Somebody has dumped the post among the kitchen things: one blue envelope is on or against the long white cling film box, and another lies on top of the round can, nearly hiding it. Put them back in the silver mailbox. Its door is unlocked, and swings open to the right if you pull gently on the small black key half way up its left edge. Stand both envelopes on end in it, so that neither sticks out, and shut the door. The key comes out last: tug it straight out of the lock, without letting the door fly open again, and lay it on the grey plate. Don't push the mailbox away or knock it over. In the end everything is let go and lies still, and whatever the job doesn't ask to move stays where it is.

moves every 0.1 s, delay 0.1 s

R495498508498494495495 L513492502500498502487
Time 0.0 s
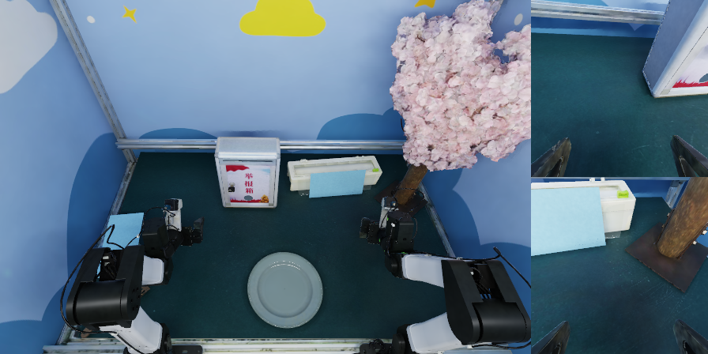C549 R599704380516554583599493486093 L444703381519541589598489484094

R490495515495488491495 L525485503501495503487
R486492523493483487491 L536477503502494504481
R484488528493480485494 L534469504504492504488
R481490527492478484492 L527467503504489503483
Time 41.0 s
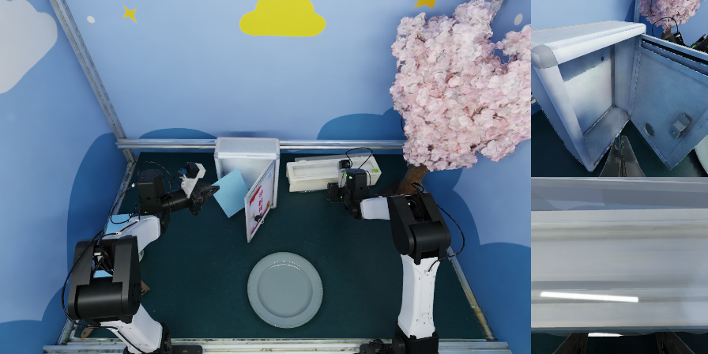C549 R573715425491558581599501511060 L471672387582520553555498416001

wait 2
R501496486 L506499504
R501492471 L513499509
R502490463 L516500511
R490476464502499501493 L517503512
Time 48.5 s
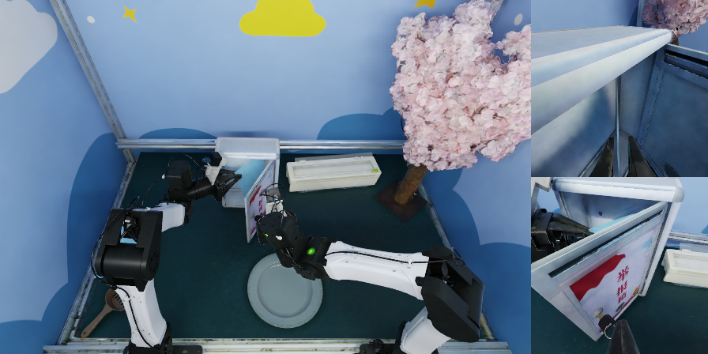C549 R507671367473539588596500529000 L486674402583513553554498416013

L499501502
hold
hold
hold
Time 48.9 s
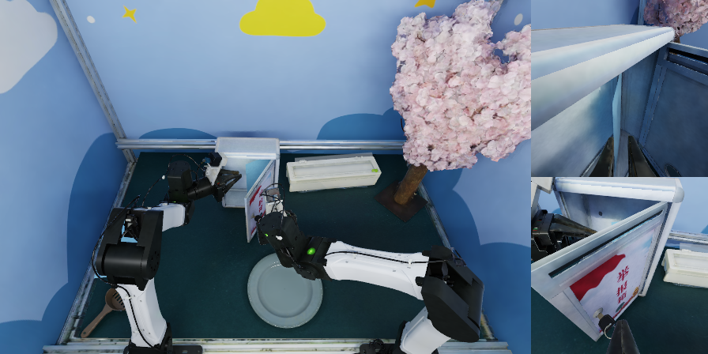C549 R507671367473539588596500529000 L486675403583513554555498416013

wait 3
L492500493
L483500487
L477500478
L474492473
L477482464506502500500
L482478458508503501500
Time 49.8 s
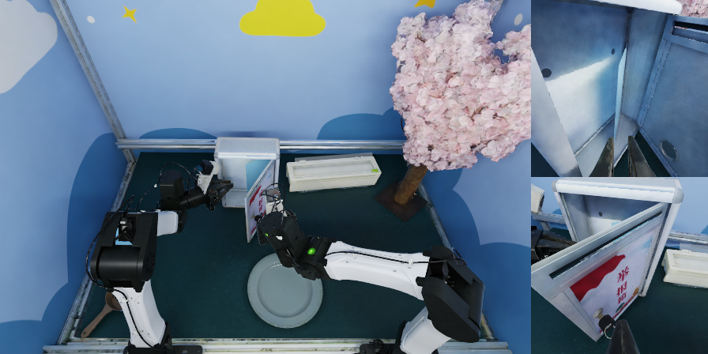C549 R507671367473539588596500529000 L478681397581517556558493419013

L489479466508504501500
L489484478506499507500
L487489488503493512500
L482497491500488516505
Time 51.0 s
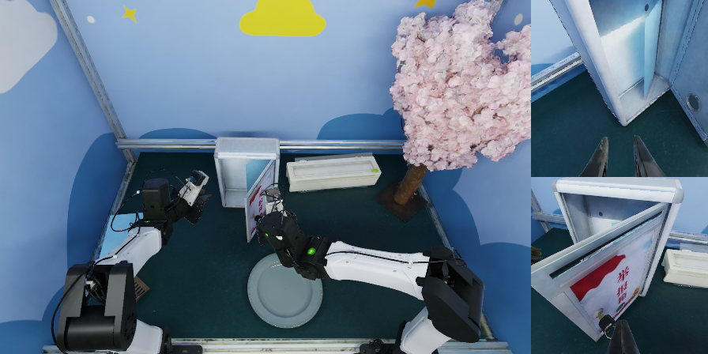C549 R507671367473539588596500529000 L461681387546545576579519441025

L474500495495481522500
L472498496496481522500
L471494497497481522500
L471492497498481522505
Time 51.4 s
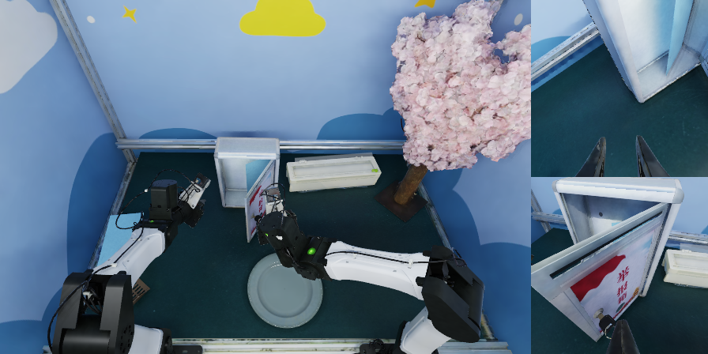C549 R507671367473539588596500529000 L455685386523558579582532453028

L472490497498481521505
L471488497498481521506
L471488497498480521500
L470490496497480522505
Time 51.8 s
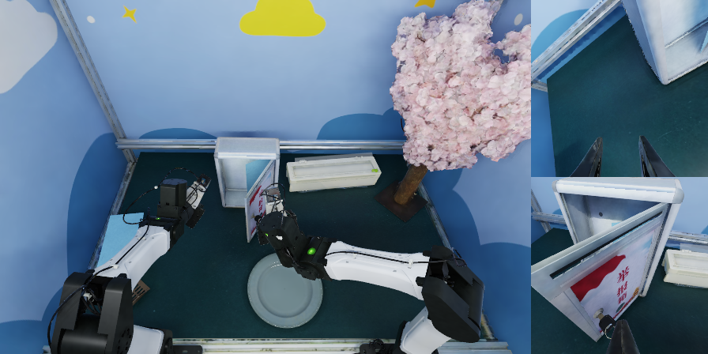C549 R507671367473539588596500529000 L448686385498563578581546465035

L471494495496480522500
L469497495495480522500
L469497494495479522500
L469495494496479522500
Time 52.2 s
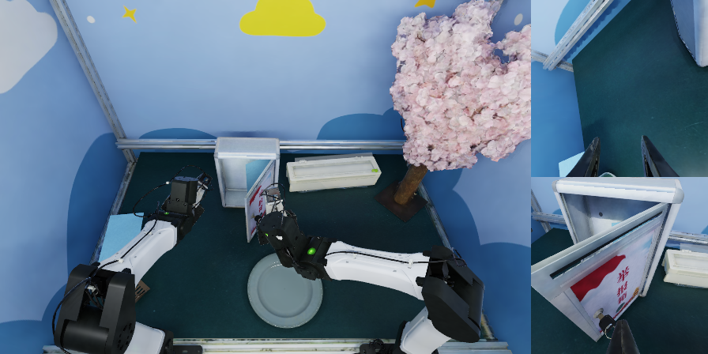C549 R507671367473539588596500529000 L442686385472563572575562475038

L470494494497479522500
L470493494497479521500
L470493493497479522500
L470491493498479522500
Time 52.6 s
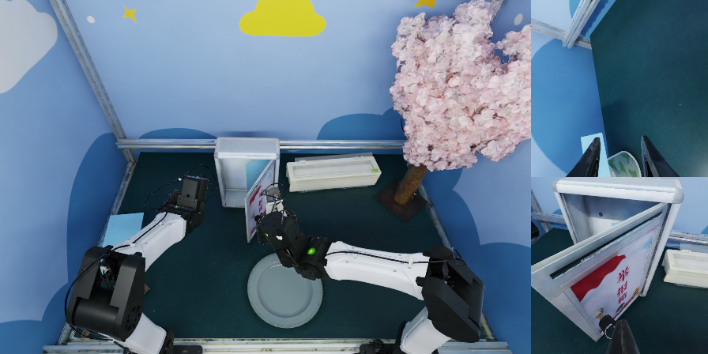C549 R507671367473539588596500529000 L434688384448559562564575483038

L471491492498480522500
L471491492498480522500
L471490492498480523500
L472490492498481522500
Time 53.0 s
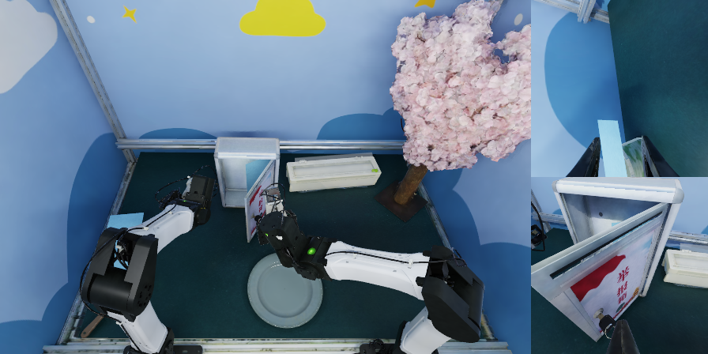C549 R507671367473539588596500529000 L427689383428549549550586488038

L474490491499483521500
L477489491499485518500
L482487491501488513500
L484487493501490512500
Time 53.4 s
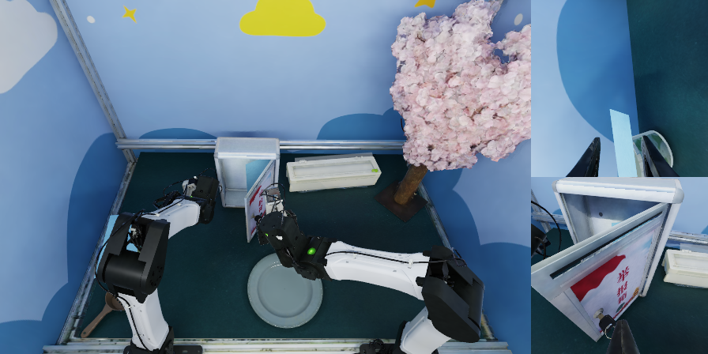C549 R507671367473539588596500529000 L422690383415537537536593491038

L485487493501491511500
L485490494500491512500
L484491494499490512500
L484491494499490512500
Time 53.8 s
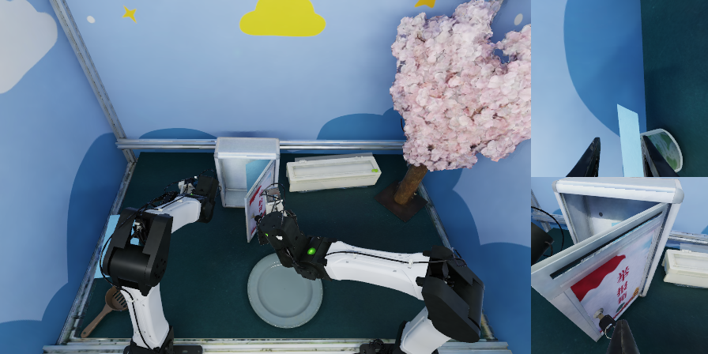C549 R507671367473539588596500529000 L419690382410530531530595493038

L488490494499492510500
L491489493499495508500
L493489493500497506500
L494489495500497505500
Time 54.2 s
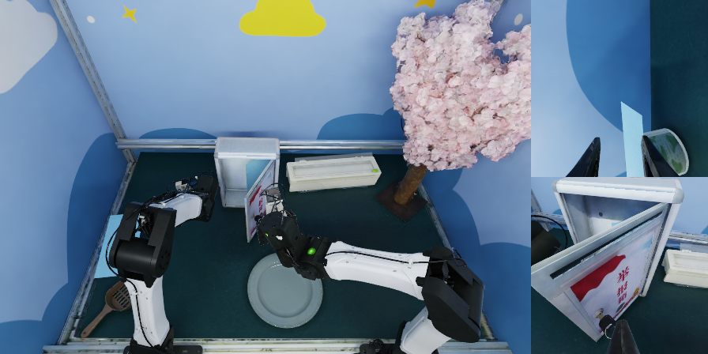C549 R507671367473539588596500529000 L417690382407526526525597494038

L495490495500497505500
L495490494499497505500
L496491496499498504500
L497494498
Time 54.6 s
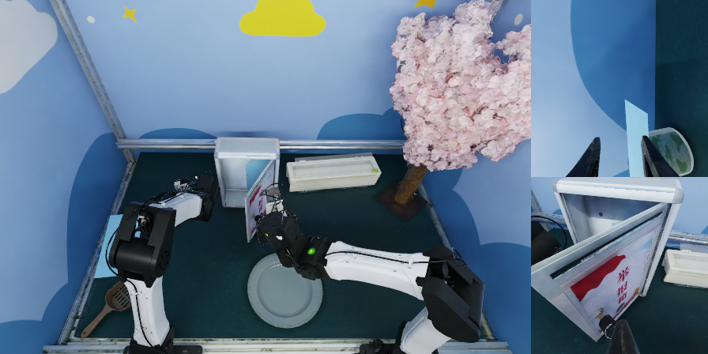C549 R507671367473539588596500529000 L416689381406523525523597495038

L498497499
L499498500
hold
hold
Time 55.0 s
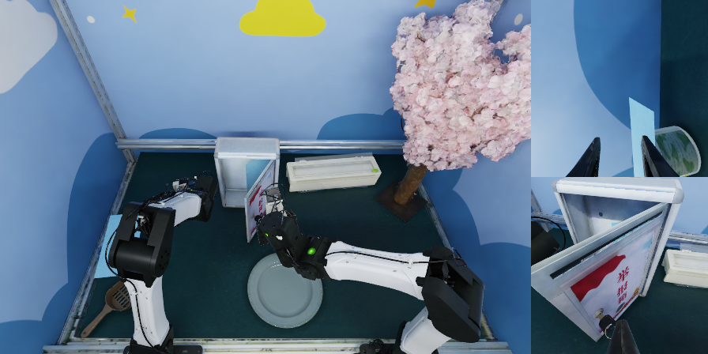C549 R507671367473539588596500529000 L415688381405521524520598494038

hold
L498512502500499500506
L495524503500498500506
L489532501500496500505
L485534500500495500500
L488524498501496500500
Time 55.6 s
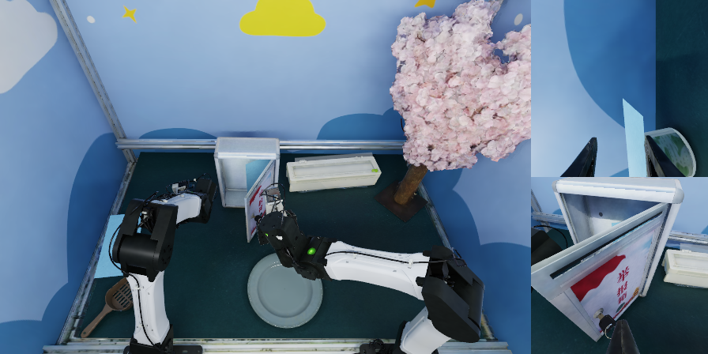C549 R507671367473539588596500529000 L414692381405521522520598493044

L486514496502496500500
L486509494502496500500
L485508493501496500500
L489508493499497500500
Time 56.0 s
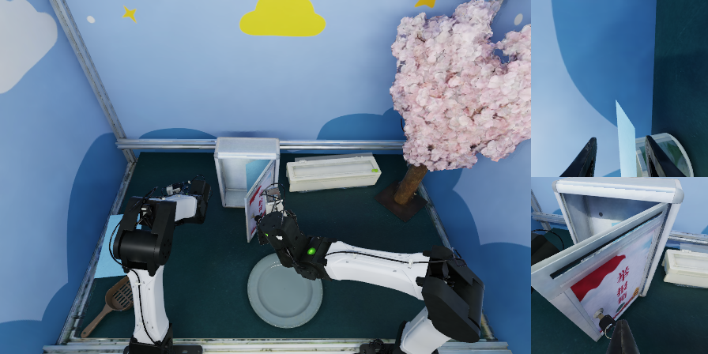C549 R507671367473539588596500529000 L408696380404521517520598496045

L492507494498498500500
L493507494498498500500
L492507494
L491507493498497500500
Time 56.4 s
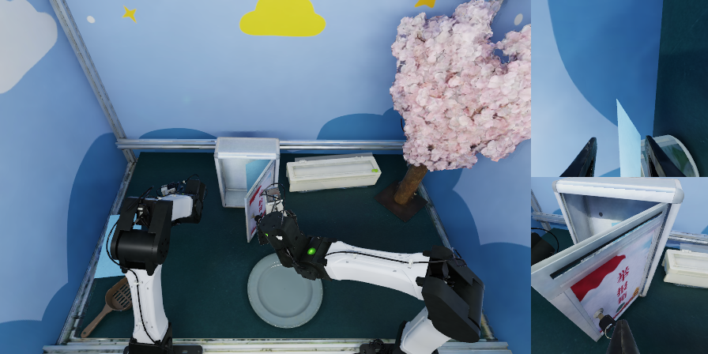C549 R507671367473539588596500529000 L405697380403521514521598498045

L491508493498497500500
L492507494498498500500
L495507496
L498507497
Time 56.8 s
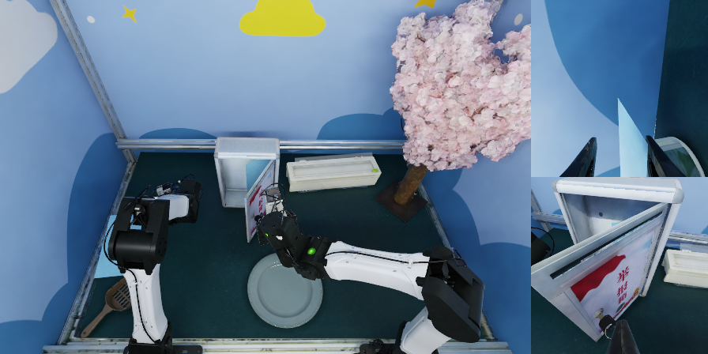C549 R507671367473539588596500529000 L402697378403521511521598499045

L500507497
L500507497
L500507497
L500507497
L500507497
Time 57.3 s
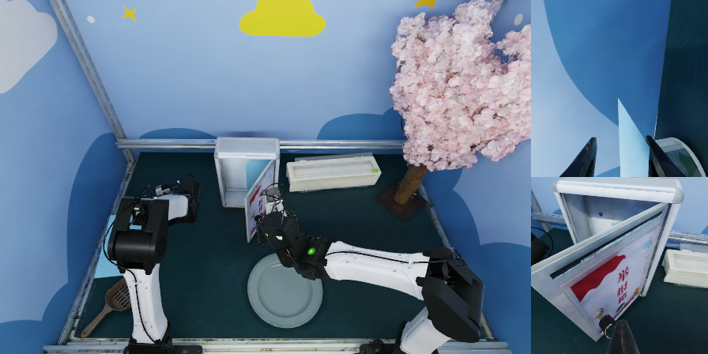C549 R507671367473539588596500529000 L402697378403521511521598499045

L501505498
L501504499
L501502499
L501501499
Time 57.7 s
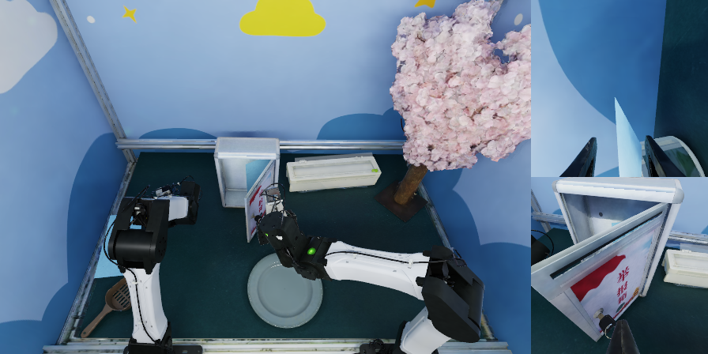C549 R507671367473539588596500529000 L402698378403521510521598497045

hold
hold
L500499500500500500483
L500498500500500500483
L500497500500500500473
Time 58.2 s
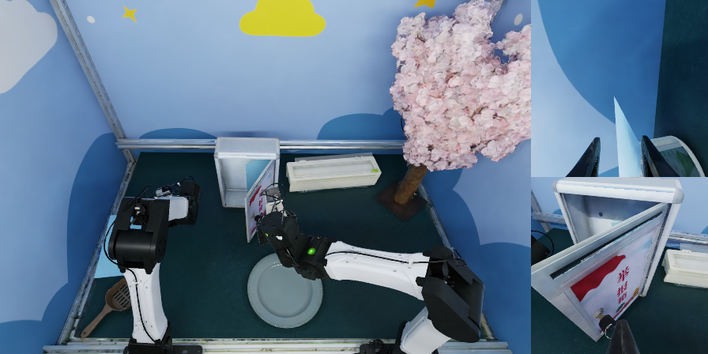C549 R507671367473539588596500529000 L402698378403521510521598497038

L500496500500500500482
L500496500501500500480
L501496500501500500489
L501497501
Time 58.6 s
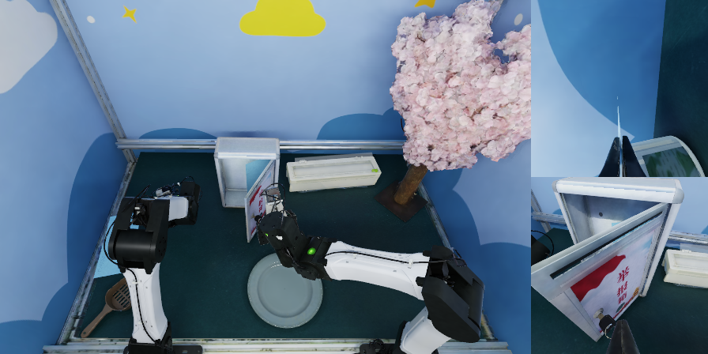C549 R507671367473539588596500529000 L402698378403521510521598497003

L500497501
L500497501
L500497501
L501497501
L500497501
L500497501
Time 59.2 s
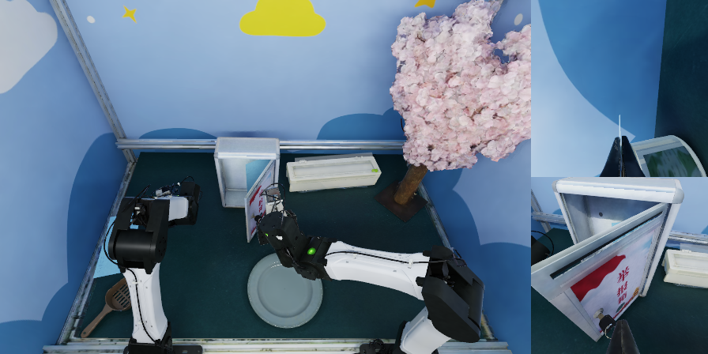C549 R507671367473539588596500529000 L402698377403520510520598496001

L500497501
L501497501
L500497501
L500497501
L500498502
L501498502
L500498502
L500498501
L500498501
L501498501
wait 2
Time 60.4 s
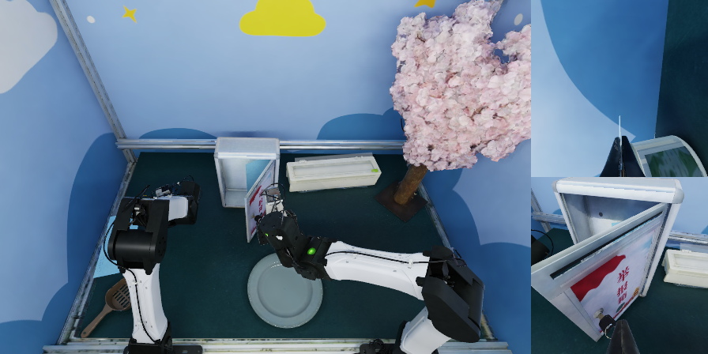C549 R507671367473539588596500529000 L402697377403520510520598497001

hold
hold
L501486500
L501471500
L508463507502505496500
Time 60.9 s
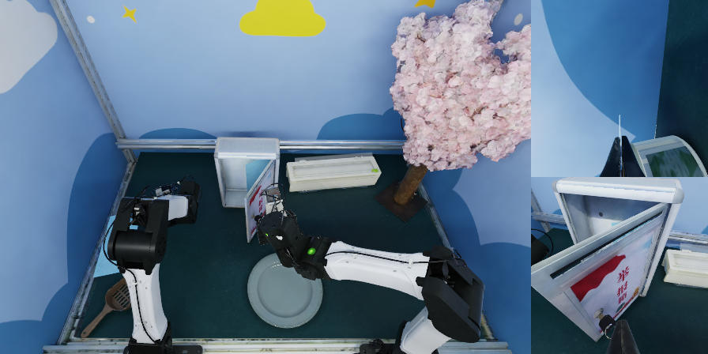C549 R507671367473539588596500529000 L402696378403521510521598497001

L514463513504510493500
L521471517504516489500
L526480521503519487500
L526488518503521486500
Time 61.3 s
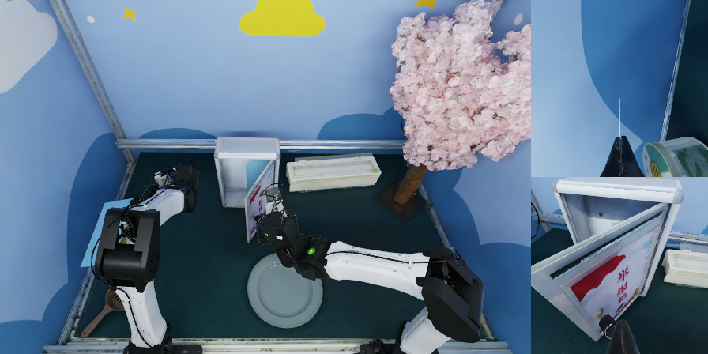C549 R507671367473539588596500529000 L405683381405525518526596504001

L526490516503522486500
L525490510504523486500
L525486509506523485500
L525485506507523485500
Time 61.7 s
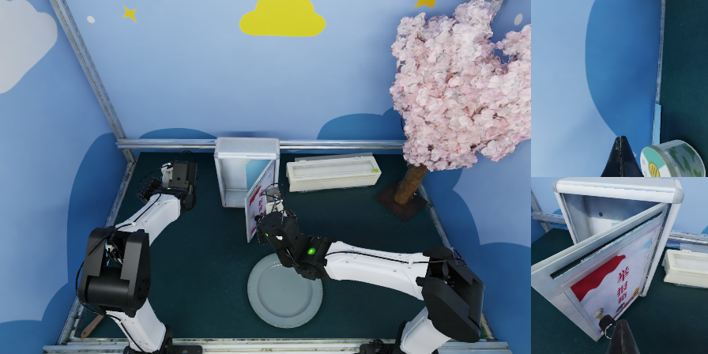C549 R507671367473539588596500529000 L412674384416537540542591505000

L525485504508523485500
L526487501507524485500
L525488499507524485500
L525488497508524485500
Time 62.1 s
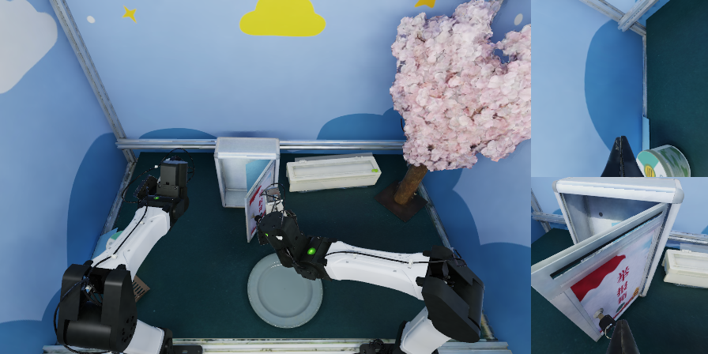C549 R507671367473539588596500529000 L419666382433544560557582504000

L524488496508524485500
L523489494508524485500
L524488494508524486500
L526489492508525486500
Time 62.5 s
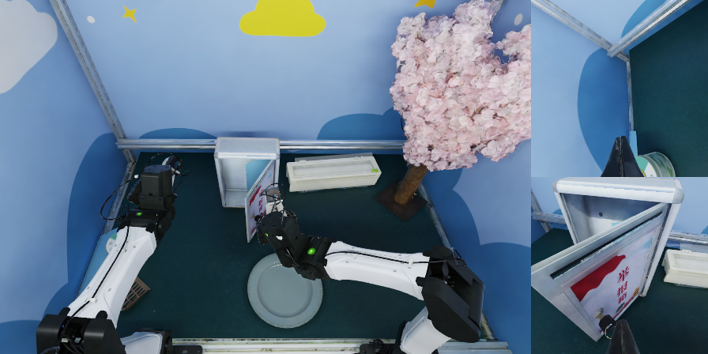C549 R507671367473539588596500529000 L424659378453545576569572500000

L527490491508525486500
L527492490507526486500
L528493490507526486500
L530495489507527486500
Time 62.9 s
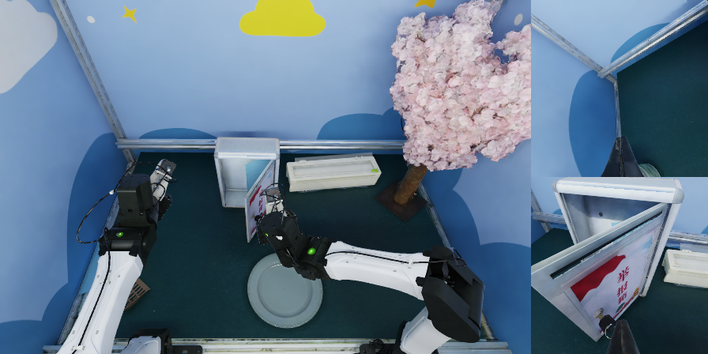C549 R507671367473539588596500529000 L429652373475540588579561494000

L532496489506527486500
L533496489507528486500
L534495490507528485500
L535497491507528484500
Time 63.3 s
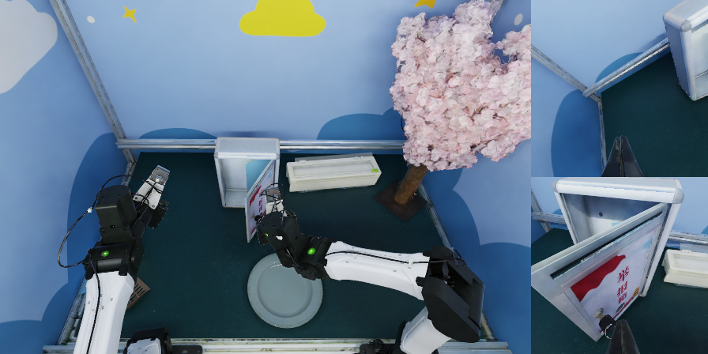C549 R507671367473539588596500529000 L434648367499535594584551481000

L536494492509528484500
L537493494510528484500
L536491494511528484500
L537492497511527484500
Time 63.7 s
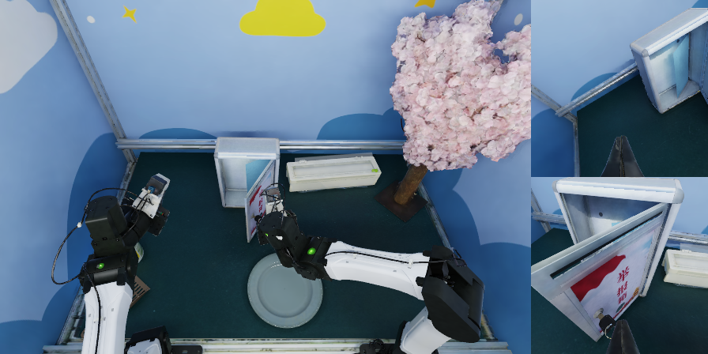C549 R507671367473539588596500529000 L442647364525527593585539466000

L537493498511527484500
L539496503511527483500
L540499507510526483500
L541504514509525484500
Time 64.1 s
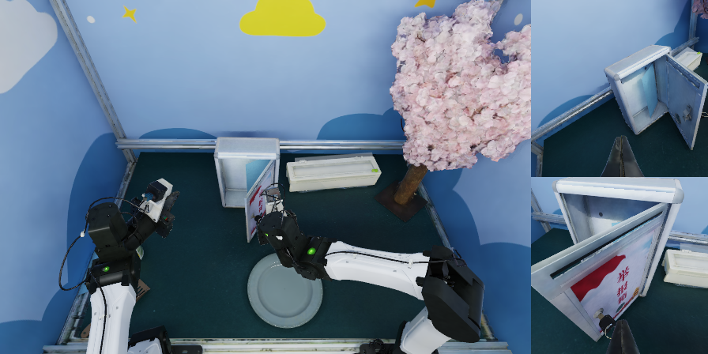C549 R507671367473539588596500529000 L452647363548514587582528450000

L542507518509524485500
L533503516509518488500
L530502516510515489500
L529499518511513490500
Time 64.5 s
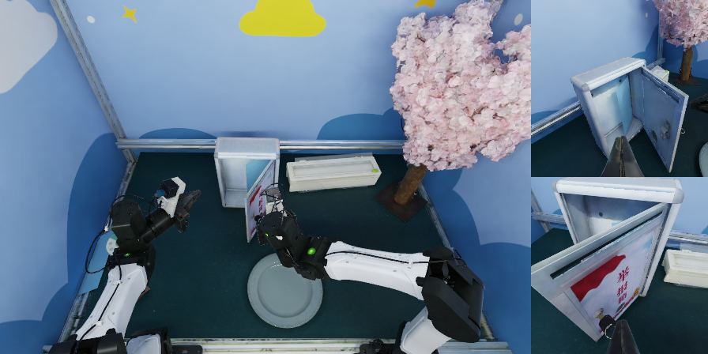C549 R507671367473539588596500529000 L463654370566505575574514434000

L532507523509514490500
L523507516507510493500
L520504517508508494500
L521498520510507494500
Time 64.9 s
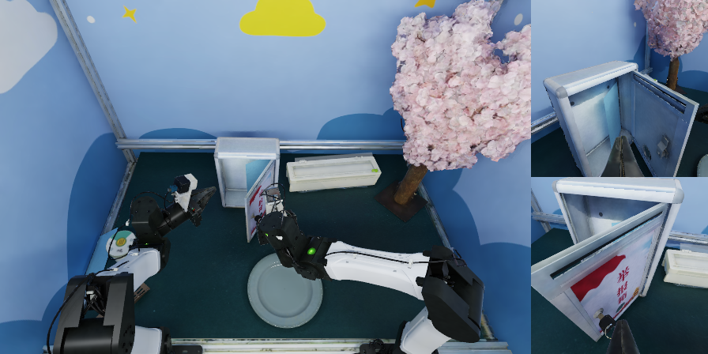C549 R507671367473539588596500529000 L471659377573498568568506427000

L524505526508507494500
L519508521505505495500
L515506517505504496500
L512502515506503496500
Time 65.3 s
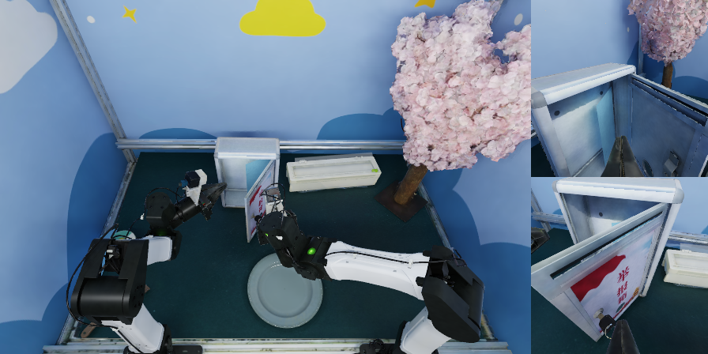C549 R507671367473539588596500529000 L478663384578492562562504422000

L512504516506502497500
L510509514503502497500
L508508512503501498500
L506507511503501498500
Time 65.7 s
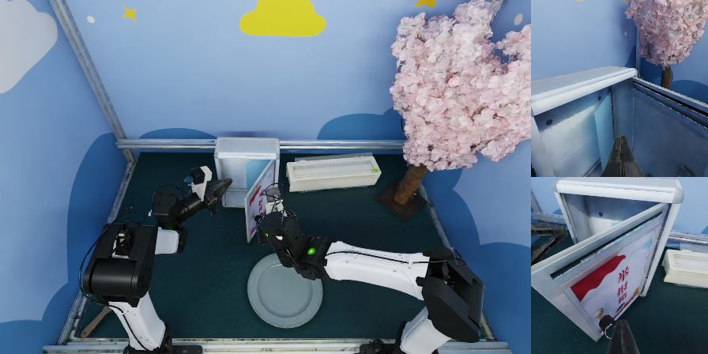C549 R507671367473539588596500529000 L481664388580489560560503420000

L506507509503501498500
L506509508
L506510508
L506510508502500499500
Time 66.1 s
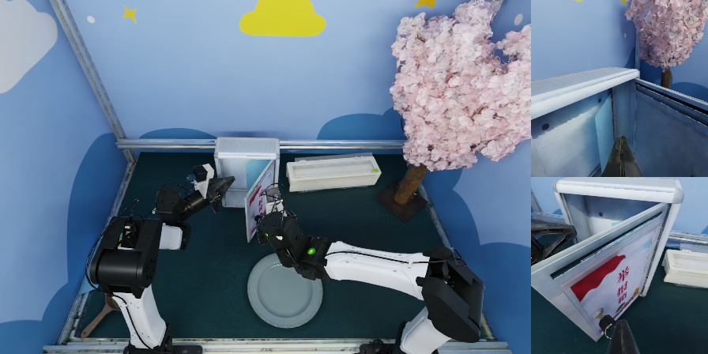C549 R507671367473539588596500529000 L483665391580487558559502419000

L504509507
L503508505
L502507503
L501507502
